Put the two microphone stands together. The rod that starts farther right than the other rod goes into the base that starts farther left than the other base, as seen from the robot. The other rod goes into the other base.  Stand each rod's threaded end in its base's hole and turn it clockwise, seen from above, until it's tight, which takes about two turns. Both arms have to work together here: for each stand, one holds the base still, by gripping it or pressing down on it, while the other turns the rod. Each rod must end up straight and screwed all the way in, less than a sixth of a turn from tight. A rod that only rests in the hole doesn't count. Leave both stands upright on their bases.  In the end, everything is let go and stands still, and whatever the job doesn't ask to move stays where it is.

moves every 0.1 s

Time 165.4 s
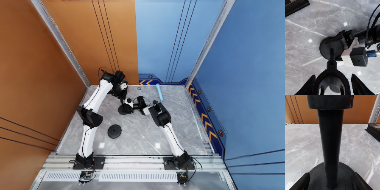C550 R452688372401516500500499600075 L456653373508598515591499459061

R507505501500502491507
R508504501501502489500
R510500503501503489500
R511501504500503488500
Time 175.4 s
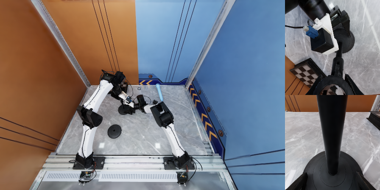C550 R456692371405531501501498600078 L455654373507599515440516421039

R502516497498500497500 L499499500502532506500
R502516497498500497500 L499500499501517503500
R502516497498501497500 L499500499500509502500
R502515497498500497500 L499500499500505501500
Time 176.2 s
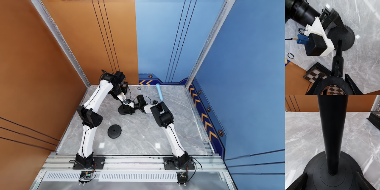C550 R456692371405531501501498600078 L455654373507599515424515436039

R502515497498500497500
R502515498498500497500
R502516498498501497500
R502515497498500497500
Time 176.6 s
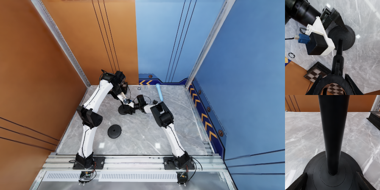C550 R456692371405531501501498600078 L455654373507598516424516437039

R502516497498500497500
R502515498498500497500
R502515497498500497500 L499501499499500501522
R502516497498500497500 L499501499499500501522
R502515497498500497500 L499502499499500501512
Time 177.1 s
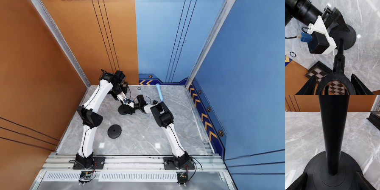C550 R456692371405531501501498600078 L455653374508598517424517437060

R502516498498501497500 L498504497
R502515498498500497500 L498504497
R502516497498500497500 L498504497
R502515498498500497500 L498503498498492499525
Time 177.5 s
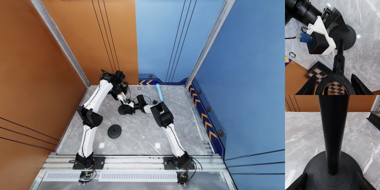C550 R456692371405531501501498600078 L455654373507598516424516436065

R502515497498500497500 L498503498497484498525
R502516497498500497500 L499500499497462494514
R502515497498500497500 L499498500496442491500
R502515498498501497500 L499498500495428488500
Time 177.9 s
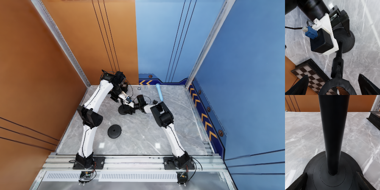C550 R456692371405531501501498600078 L455655373507599515451516414084

R502516497498500497500 L499498500495420487500
R502515497498500497500 L499498500495416486500
R502516497498500497500 L500497501495414486500
R502516497498500497500 L501493503497414486500
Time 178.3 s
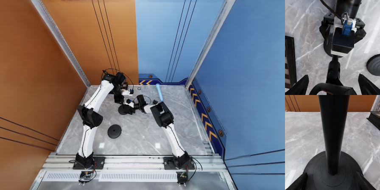C550 R456692371405531501501498600078 L455657372506599511527509404084

R502515498498500497500 L501490505498413486500
R502515497498500497500 L501490505498413486500
R502516497498501497500 L501491505498413486500
R502515498498500497500 L501495503496413486500
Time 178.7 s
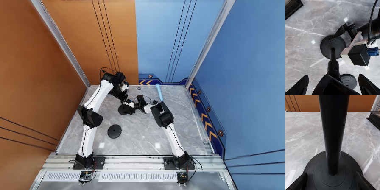C550 R456692371405531501501498600078 L455655373507599513589500454084

R502515497498500497500 L501496503496413486500
R502516497498500497500 L501496503496413486500
R502516497498500497500 L501496503496413486500
R502516497498500497500 L501496503497431488477
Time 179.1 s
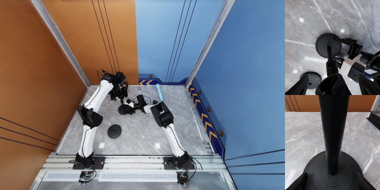C550 R456692371405531501501498600078 L455655373506599513597491524084

R502515498498500497500 L501496503499448491477
R502515498498501497500 L501496503500468494486
R502515497498500497500 L501496503501482496500
R502516497498500497500 L501494504502490497500
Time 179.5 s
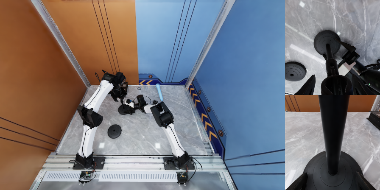C550 R456692371405531501501498600078 L455656373507599512578487561061

R502515498498500497500 L501494504503495498500
R502515498498500497500 L501494504503497499500
R502515497498500497500 L501494504503498499500
R502516497498500497500 L501494504503498499500
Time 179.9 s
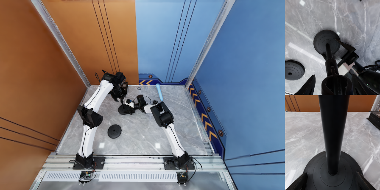C550 R456692371405531501501498600078 L455655373507599513576486564061

R502515498498501497500 L500495504503499499500
R502516497498500497500 L500496503
R502515498498500497500 L500497503
R502515498498500497500 L500497502
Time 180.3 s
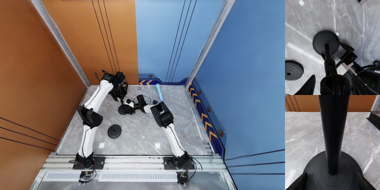C550 R456692371405531501501498600078 L455655373508599514575485564061

R502515497498500497500 L500497502
R502515497498500497500 L499497500
R502516497498500497500 L499497500
R502516497498500497500 L499497500
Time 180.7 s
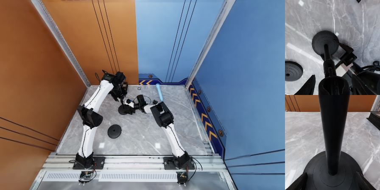C550 R456692371405531501501498600078 L455655374508599514575485564061

R502516497498501497500 L499496500
R502515497498500497500 L499496499
R502515498498500497500 L499496499
R502516498498500497500 L499497500
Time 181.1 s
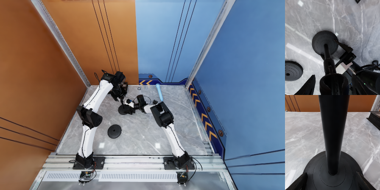C550 R456692371405531501501498600078 L455654374508599515575484564061

R502515497498500497500
R502515497498501497500
R502515497498500497500
R502516497498500497500 L499502500
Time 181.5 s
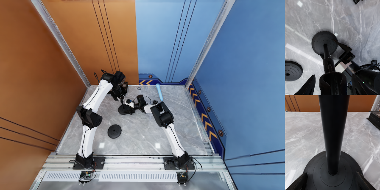C550 R456692371405531501501498600078 L455653374508598516575483564061

R502516498498501497500 L499503500
R502515498498500497500 L499504499
R502515498498500497500 L500504500
R502515498498500497500 L500504500499500501495
R502515497498500497500 L500504500499500501495
R502515498498500497500 L500504500499500500495
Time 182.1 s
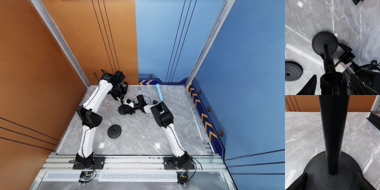C550 R456692371405531501501498600078 L455653374508598516575483564056

R502515497498500497500 L501504500499500500495
R502516498498501497500 L501504500499500500495
R502515498498500497500 L500504500499500500495
R502515497498500497500 L500504500499500500495
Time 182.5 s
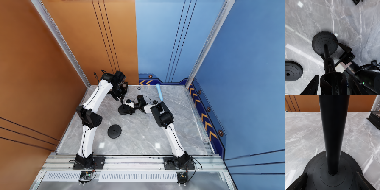C550 R456692371405531501501498600078 L455653374508598516575484564049

R502515498498501497500 L500504500499500500495
R502515498498501497500 L501503500499500500495
R502516498498500497500
R502516497498500497500
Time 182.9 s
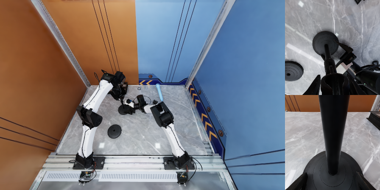C550 R456692371405531501501498600078 L455654374507599515575485564044

R502516498498501497500
R502515497498500497500
R502515498498500497500 L501498500
R502516498498501497500 L501498500501506500500
R502516497498500497500 L501498500501512501500
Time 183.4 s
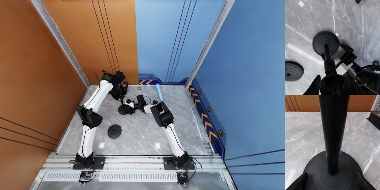C550 R456692371405531501501498600078 L455655374507599515576485563044

R502515497498500497500 L501498500502517502495
R502515498498500497500 L501498500502519503495
R502515497498500497500 L500498500503534505500
R502515497498500497500 L500499500504549508500
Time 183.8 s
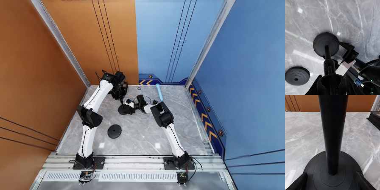C550 R456692371405531501501498600078 L455655374507599515589487545040

R502515498498501497500 L500499500505561510500
R502515497498500497500 L500499500505567511500
R502516498498500497500 L500499500505570511500
R502515498498500497500 L500499500505571511500
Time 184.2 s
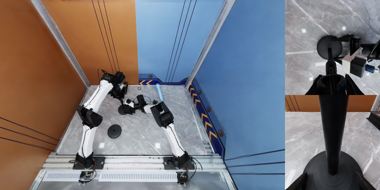C550 R456692371405531501501498600078 L455655373507599514599495485040

R502515498498501497500 L501498500506572511500
R502515498498501497500 L501498500506572511500
R502516498498500497500 L501498500504553508500
R502515498498500497500 L501498500503534505500
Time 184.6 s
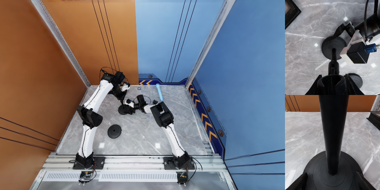C550 R456692371405531501501498600078 L455655373507599514574504433040

R502515498498501497500 L500498500502518503500
R502515498498501497500 L500499500501510501500
R502516497498500497500 L500499500501506501500
R502515497498500497500 L501499500501504500500
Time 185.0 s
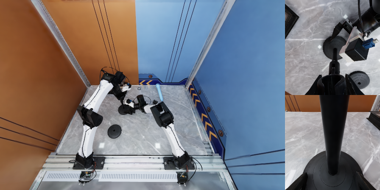C550 R456692371405531501501498600078 L455654373507599514566506425040

R502515498498500497500
R502515498498500497500
R502515498498500497500 L500498500
R502515498498501497500 L501496500
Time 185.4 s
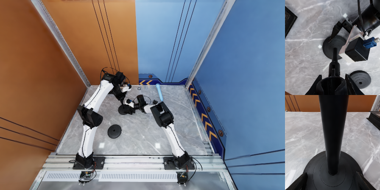C550 R456692371405531501501498600078 L455656373506599513564506424040

R502515497498500497500 L501495500
R502516497498500497500 L501492501
R502515498498500497500 L500492500
R502515498498500497500 L500492499
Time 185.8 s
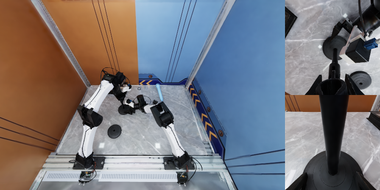C550 R456692371405531501501498600078 L455656373507599514564506424040

R502515497498500497500 L500493499
R502516498498501497500 L500496499
R502515498498500497500
R502515497498500497500 L500503500
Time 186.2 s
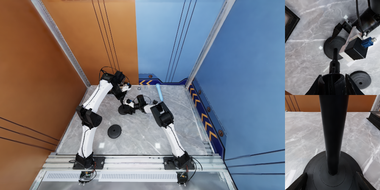C550 R456692371405531501501498600078 L455654373507599515564507424040

R502515497498500497500 L500503500
R502515498498500497500 L500505500499506502500
R502516498498501497500 L500507500500513503500
R502516497498500497500 L500507500501533506500
R502515498498500497500 L500507500503550509500
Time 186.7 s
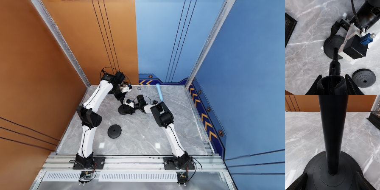C550 R456692371405531501501498600078 L455655373507599514552509415040

R502515498498500497500 L501502501505563510500
R502516497498501497500 L501502500505570511500
R502515497498500497500 L500500500506573512500
R502515498498500497500 L500500500506575512500
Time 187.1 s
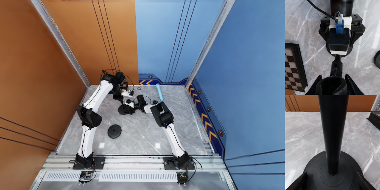C550 R456692371405531501501498600078 L455656373507599514490515402040

R502515498498500497500 L500500500506576512500
R502515497498500497500 L500499499506576512500
R502516497498501497500 L500499499504556509500
R502515498498500497500 L500499498502535506500
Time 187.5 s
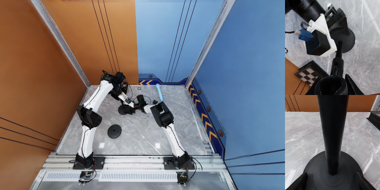C550 R456692371405531501501498600078 L455656373507599515433515427040

R502516498498500497500 L499499498501519503500
R502515498498500497500 L500499498500510502500
R502515497498501497500 L499499498500506501500
R502515498498500497500 L499499498500503501500
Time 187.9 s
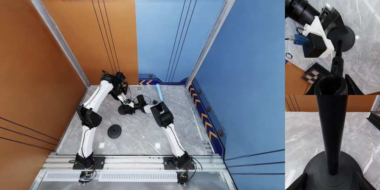C550 R456692371405531501501498600078 L455656373507599515425515435040

R502516498498500497500 L500499498
R502515497498500497500 L500499498
R502515498498501497500 L499499498
R502515498498501497500 L500499498
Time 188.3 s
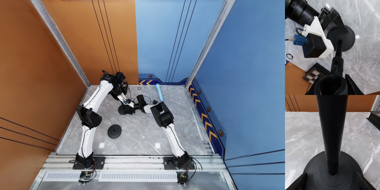C550 R456692371405531501501498600078 L455656373507599515424515436040

R502516498498500497500
R502516497498500497500
R502515498498500497500
R502516497498500497500
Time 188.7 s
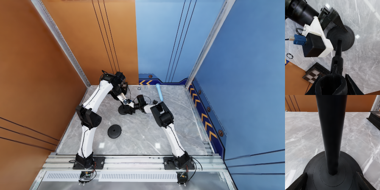C550 R456692371405531501501498600078 L455655373506599515424515436040

R502515498498500497500
R502515498498500497500
R502515497498500497500
R502515497498500497500 L500501500500500500521
R502515498498500497500 L500501500500500500521
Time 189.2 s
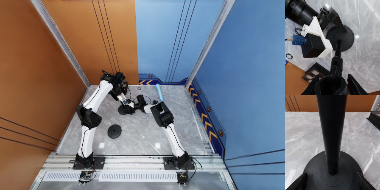C550 R456692371405531501501498600078 L454656373506599515424514436054

R502515498498500497500 L500500500500500500512
R502515498498500497500 L500498501
R502515498498500497500 L500498501
R502516498498500497500 L500498501
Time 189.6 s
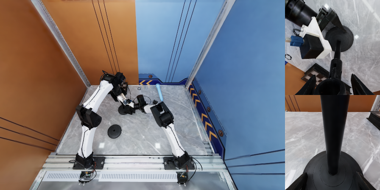C550 R456692371405531501501498600078 L454656372506599514424514436060

R502515498498500497500 L500497502500492498526
R502515497498500497500 L500496502499484497526
R502515498498500497500 L500496502498464493514
R502516498498500497500 L500501501495447491500
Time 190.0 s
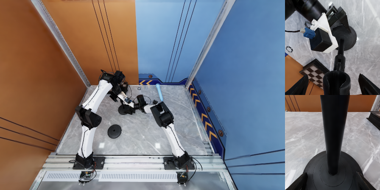C550 R456692371405531501501498600078 L455653374507598518438519424085

R502516498498501497500 L499507499492434489500
R502515497498500497500 L499508499491427488500
R502515498498500497500 L499507500491423487500
R502516498498501497500 L500507500491421487500
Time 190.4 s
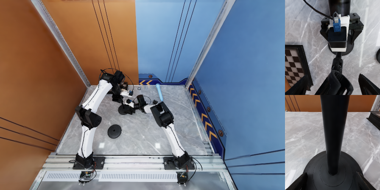C550 R456692371405531501501498600078 L455653373507598517501517401085

R502515498498501497500 L500508501491421487500
R502515498498500497500 L500510501491420487500
R502515498498500497500 L500512502491420487500
R502515498498500497500 L500513502491420486500
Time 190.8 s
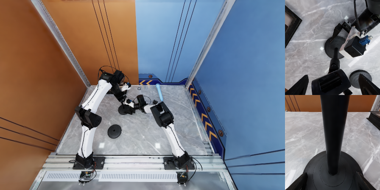C550 R456692371405531501501498600078 L455651373508598517570507429085

R502515498498500497500 L500513502491420487500
R502515498498500497500 L500513502491420487500
R502515498498500497500 L500509504492420486500
R502515498498500497500 L500509503492420486500
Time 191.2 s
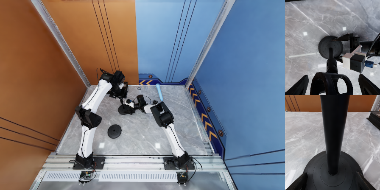C550 R456692371405531501501498600078 L455652373508598517600493497085

R502515498498501497500 L500509504492420486500
R502515498498500497500 L500509504492420486500
R502515498498500497500 L500509504493435489495
R502515498498500497500 L500509504494450492495
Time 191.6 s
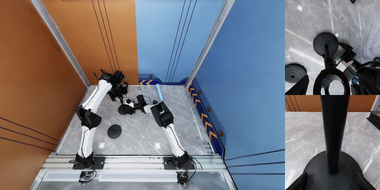C550 R456692371405531501501498600078 L455652373508598517577483562082

R502515498498501497500 L500509504496469495494
R502516497498500497500 L500512503496482498494
R502515498498500497500 L499514502496490500494
R502515498498500497500 L499514502496495500494
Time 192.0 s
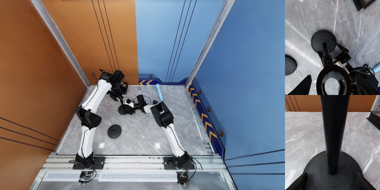C550 R456692371405531501501498600078 L455651374509598518563480575074

R502515498498500497500 L499514502496497501494
R502515498498501497500 L499514502496498501494
R502516497498500497500 L499514502496499501494
R502515498498500497500 L499512502497500501494
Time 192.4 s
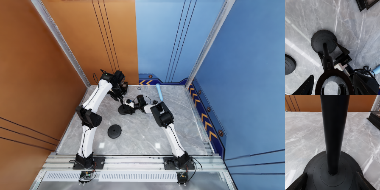C550 R456692371405531501501498600078 L455653374508598516561482577065

R502515498498500497500 L499507501498500501494
R502516498498501497500 L499502500499500500494
R502515498498500497500 L500501499500501500494
R502516498498500497500 L500500500500501500494
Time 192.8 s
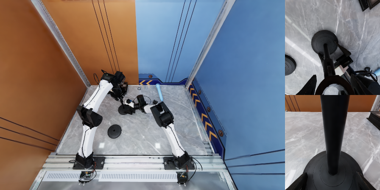C550 R456692371405531501501498600078 L454655374508599515561484578057

R502515498498500497500 L500500500500500500494
R502515498498501497500 L500498500501500500494
R502515498498501497500 L500498500501500500494
R502516497498500497500 L500498500501500500494
